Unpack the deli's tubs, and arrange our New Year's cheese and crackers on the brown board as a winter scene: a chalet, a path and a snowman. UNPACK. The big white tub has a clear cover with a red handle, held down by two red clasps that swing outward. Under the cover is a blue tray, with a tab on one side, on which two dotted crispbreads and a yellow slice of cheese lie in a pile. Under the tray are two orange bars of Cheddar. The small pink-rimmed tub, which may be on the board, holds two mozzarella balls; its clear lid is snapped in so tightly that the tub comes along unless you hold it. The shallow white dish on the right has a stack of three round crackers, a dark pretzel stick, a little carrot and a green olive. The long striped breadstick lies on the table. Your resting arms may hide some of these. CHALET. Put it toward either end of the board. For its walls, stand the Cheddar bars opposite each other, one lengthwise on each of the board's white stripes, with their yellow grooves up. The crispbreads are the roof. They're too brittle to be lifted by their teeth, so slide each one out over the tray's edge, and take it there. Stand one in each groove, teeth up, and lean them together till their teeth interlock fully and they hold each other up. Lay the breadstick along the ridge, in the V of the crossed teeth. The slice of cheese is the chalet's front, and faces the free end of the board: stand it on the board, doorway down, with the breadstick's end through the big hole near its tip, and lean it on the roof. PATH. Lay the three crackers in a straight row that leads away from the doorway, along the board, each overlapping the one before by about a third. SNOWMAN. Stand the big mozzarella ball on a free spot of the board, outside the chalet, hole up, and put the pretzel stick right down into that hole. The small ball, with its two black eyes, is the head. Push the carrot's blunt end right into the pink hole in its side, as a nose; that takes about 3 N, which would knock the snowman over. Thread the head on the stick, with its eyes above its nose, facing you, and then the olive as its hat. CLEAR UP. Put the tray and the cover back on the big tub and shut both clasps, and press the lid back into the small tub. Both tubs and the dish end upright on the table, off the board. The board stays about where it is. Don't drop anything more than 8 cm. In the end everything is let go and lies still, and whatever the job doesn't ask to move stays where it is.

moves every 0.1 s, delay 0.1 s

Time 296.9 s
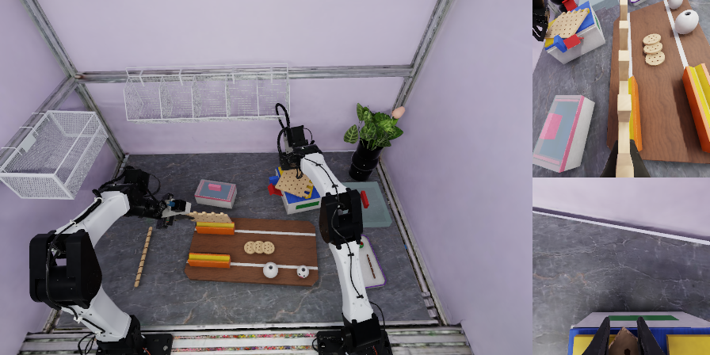C551 R522701432486578560597500523025 L444689362579558520498534406006

R493490483
R493490482
R493489482
R494488481
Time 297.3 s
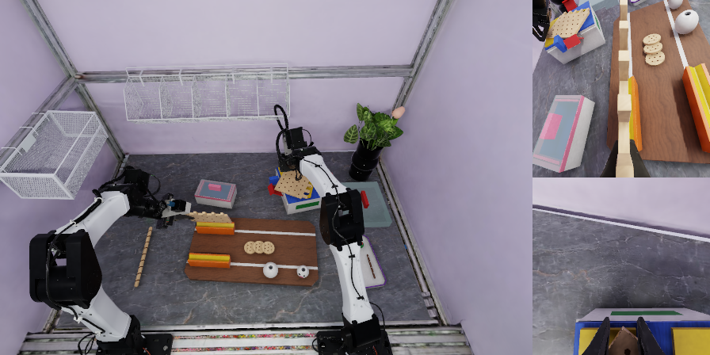C551 R521701430486578560597500523025 L444689362579558520498534406006

R494488481
R496488481500499501500
R497487481
R498488480
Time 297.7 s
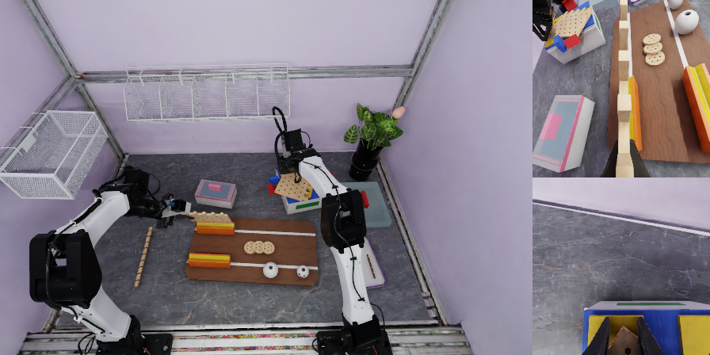C551 R520701427485579560597500523025 L444689362579558520498534406006

R498488481
R498488484
R498491486
R499494488498499501500
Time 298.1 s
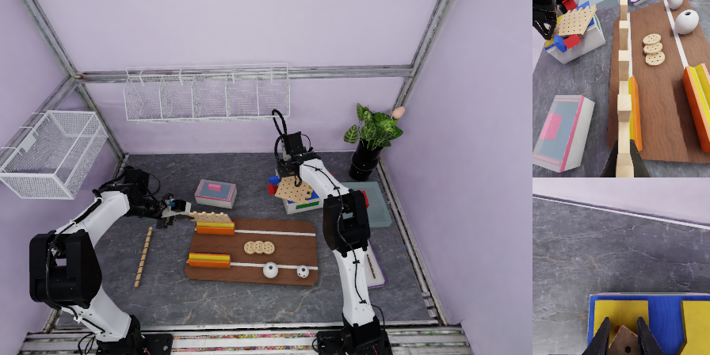C551 R520700424485579560597501524025 L444689362579558520498534406006

R500496488
R500499486496499500500
R500499486496499500500
R500499486496499500500
R501499486496499500500
R501499486496499500500
R500499486496499500500
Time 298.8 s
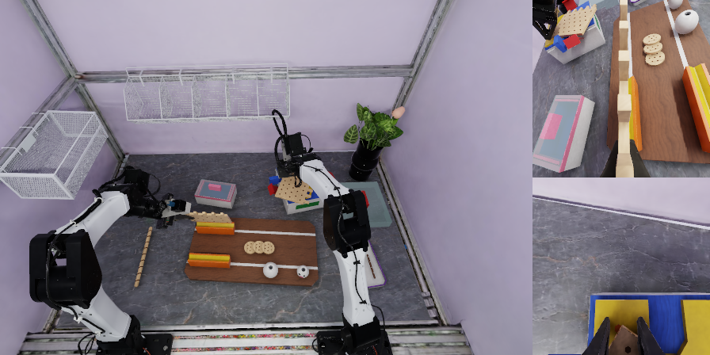C551 R520700423485578560597501524025 L444689362579558520498534406006

R501499488496500500500
R500499491
R499499494
R499499497
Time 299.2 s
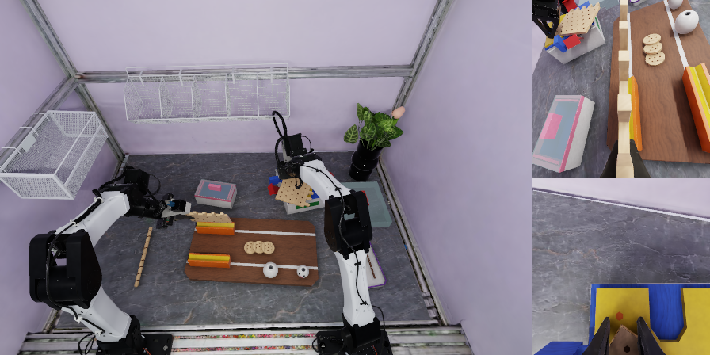C551 R520701421485580558597501523025 L444689362579558520498534406006

hold
R499498501
R499498501
R499498501
R499498501
R499498501
R499499501
R499498501
R499498501
R499499501
R499498501
R499499501
R499499501
R500499501
R500499502
R500499502
R500498502
